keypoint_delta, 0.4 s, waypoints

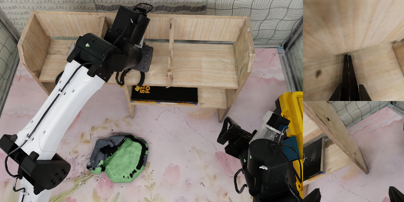R 233 618 236, 6 46 88, 87 41 -28, 91. L -44 547 435, 19 75 63, 95 1 -30, 23. Camera 819, -2 89 46, 100 2 0

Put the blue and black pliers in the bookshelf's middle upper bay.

R500500500 L500508504479501504522501491
